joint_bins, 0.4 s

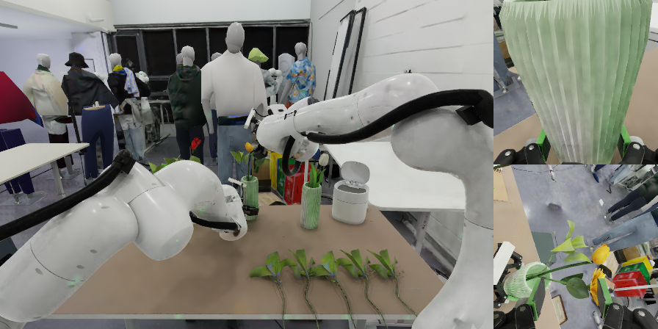R joints 6 12 24 -106 23 173 -76, 706 -53 320, 69 49 -54, 72 -33 62, 64. L joints -64 51 42 -87 -153 153 128, 743 -30 47, 75 -57 -35, -61 -80 0, 73. Camera -304 -32 606, 94 1 -33, 1 -100 -1

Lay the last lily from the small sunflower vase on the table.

127 135 131 131 130 133 122 198 128 128 128 128 128 128 128 100
